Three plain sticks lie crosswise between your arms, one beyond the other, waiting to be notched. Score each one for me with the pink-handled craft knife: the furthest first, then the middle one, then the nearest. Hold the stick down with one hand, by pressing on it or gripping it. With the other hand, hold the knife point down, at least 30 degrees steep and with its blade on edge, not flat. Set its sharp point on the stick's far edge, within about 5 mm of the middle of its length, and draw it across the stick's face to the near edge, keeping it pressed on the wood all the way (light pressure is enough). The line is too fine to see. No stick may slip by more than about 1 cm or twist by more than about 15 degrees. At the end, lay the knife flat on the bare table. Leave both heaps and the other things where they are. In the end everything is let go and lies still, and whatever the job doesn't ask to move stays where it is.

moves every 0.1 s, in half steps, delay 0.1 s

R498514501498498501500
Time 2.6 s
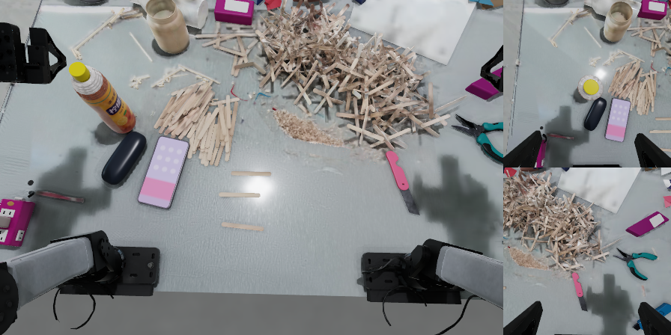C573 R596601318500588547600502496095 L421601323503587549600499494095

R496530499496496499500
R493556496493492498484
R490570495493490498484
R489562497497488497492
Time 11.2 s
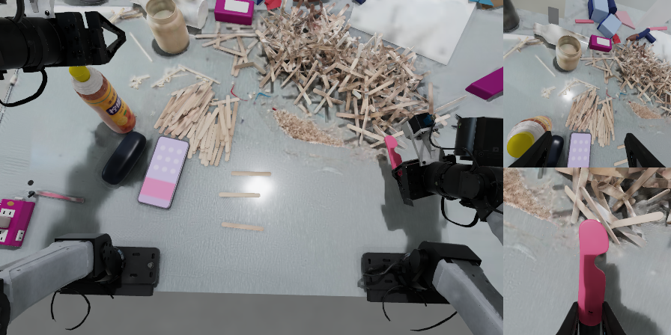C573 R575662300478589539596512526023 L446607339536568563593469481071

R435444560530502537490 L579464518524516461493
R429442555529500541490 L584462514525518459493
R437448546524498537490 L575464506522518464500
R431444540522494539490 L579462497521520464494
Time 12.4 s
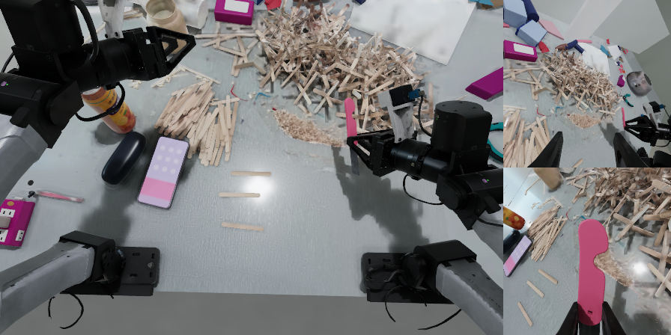C573 R547646310438559551578547540023 L477608335575536555563437455050

R430424496515480542490 L559460453513530469500
R428420489513478542490 L559458446513532467500
R436426488512480538490 L551462447512530471500
R435420480510476539490 L551466434512532469500
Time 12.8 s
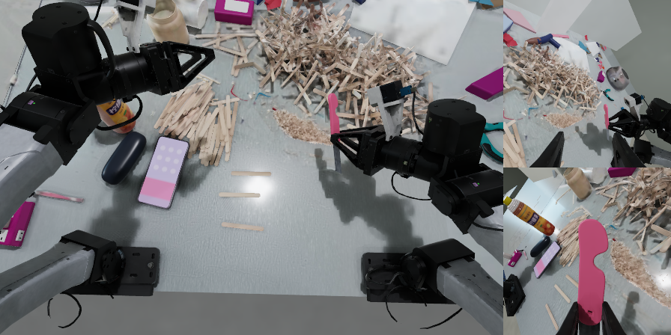C573 R537639308425547546565558549023 L486608329586525545548430447050

R436418474510474541490 L551464428512536469500
R444426475509476535490 L541466435511532474500
R446424468509474535490 L537464428511534474500
R447420462507472536490 L534466421510536472500
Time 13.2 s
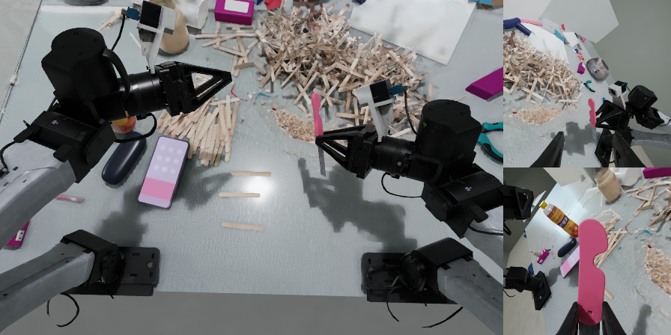C573 R530633305415536539553565554023 L492608321593517534534426443050

R453428464508474533490 L531470424509532476500
R453428456506470534490 L527472418508536477500
R458428452506470532490 L523472418509534476500
R461430453505470530490 L518476421508532479500
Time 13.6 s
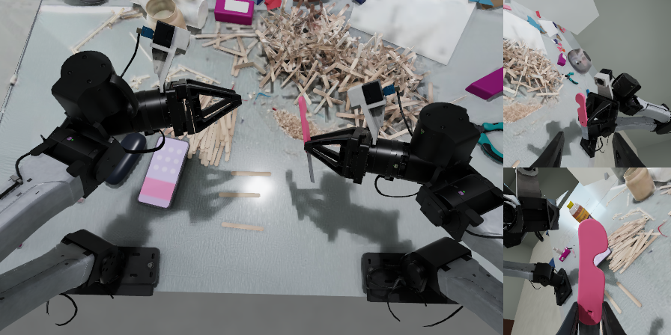C573 R523627300407525528537572559023 L497609311598508520518423439050

R468434456506472525490 L513476431509528483500
R475440458505476524490 L507470448510522484500
R478446461505478522490 L506472456510518486500
R483452465506480519490 L503478461509516489500
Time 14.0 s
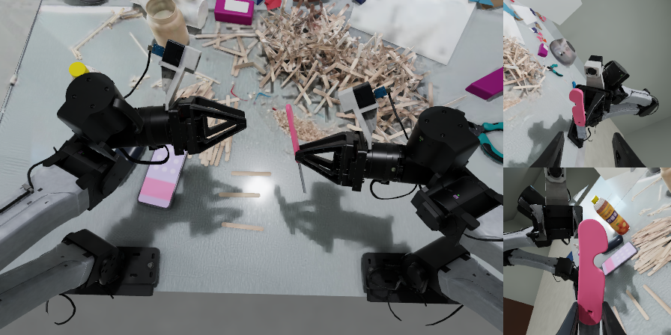C573 R518621293402515514521576562023 L499608302600501507505422438050

R487456471507484517490 L502482466508514491500
R489460476507486515490 L502484472506510494500
R489462478506488513490 L501484477506508494500
R492464480506488513490 L500486479506508494500
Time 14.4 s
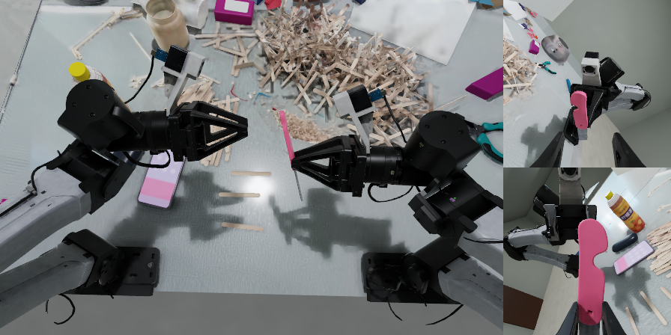C573 R516618290401511509514577562023 L500608299600499504501422437050

R492466480506488513490 L499488482506506494500
R492466480508488512490 L499488482506506494500
R493470483507490510490 L499488484505506496500
R497474489507492508490 L500488485505506496500
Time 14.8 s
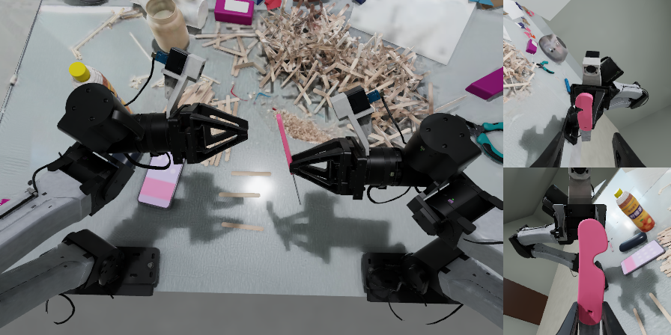C573 R515617288400508505510577563023 L500608298600498503500422437050

R498476492506496506490 L498486486505506496500
R498478494506496506490 L498488488505506496500
R498480494506496506490 L499488490505504496500
R499478496506496506490 L500492492
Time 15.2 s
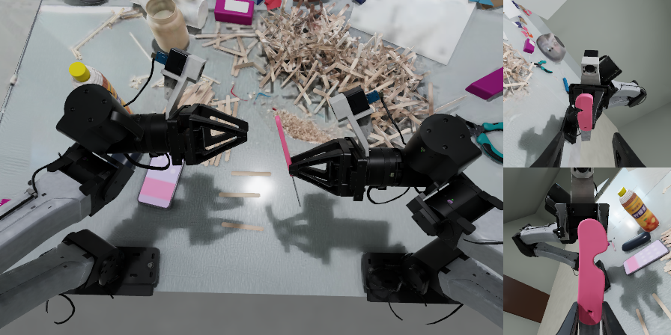C573 R515616287400507504508577563023 L500607297600497501498423436050

R499480496506498505490 L501496496
R499486498505498503490
R499488498
R500488500 L501504502
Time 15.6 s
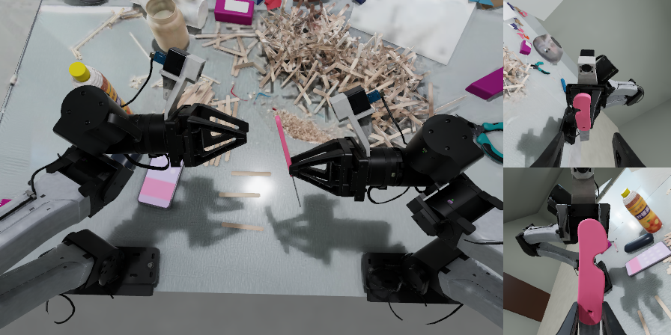C573 R515615286400506503506577564023 L500605296600496500497424435050

R500488500 L501504502
R500490500
R499490502
R499494502
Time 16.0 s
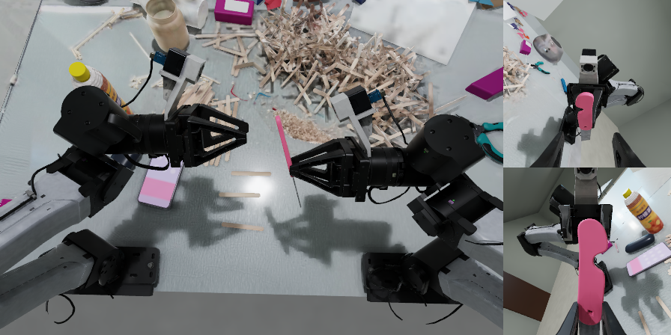C573 R515614286400506502506576564023 L500606296600496500497424435050

hold
hold
hold
hold
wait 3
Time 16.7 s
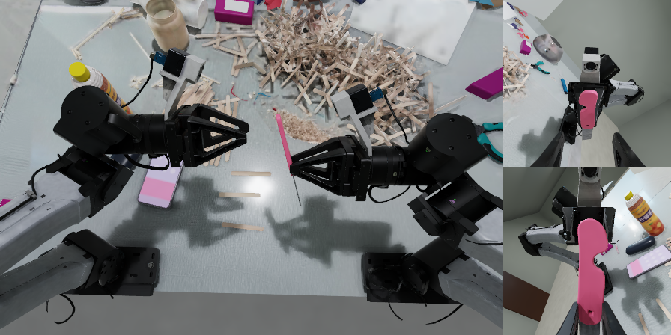C573 R515613286400505502505575565023 L500606296600496500497424435050

L511500503
L522496504
L536492508499500498500
L540482515
L537470520506496494500
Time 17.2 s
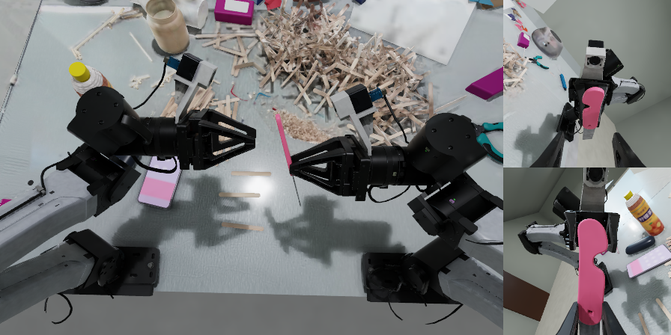C573 R515613286400505502505576565023 L503609295600498497497421438050

L524464518508494491500
L520462517510494491500
L519466515508494491500
L521466514508494493500
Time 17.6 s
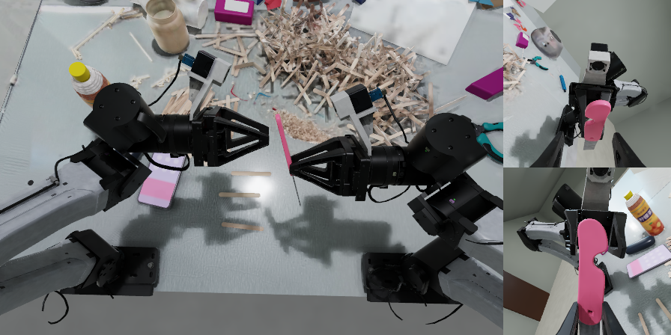C573 R515613286400505502506576565023 L508608297600498497496421438050

L519466513506494494500
L519466513508496493500
L519470515506496494500
L515474514506496494500
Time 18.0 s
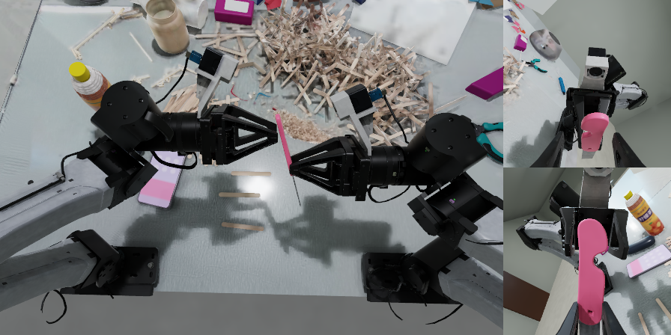C573 R515614286400505502506576565023 L511607297600497498496422438050

L510472512506496494500
L505470509508496493500
L505470509508496493500
L505470509508496493500
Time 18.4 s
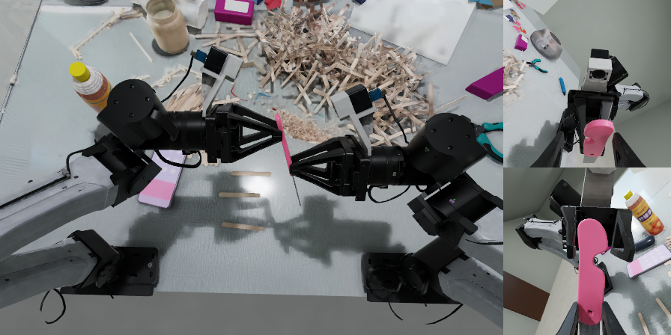C573 R515614286400505502506576565023 L512607298600497498497421438050

L503472510506498494500
L502476508506498494500
L501486504
L501496502
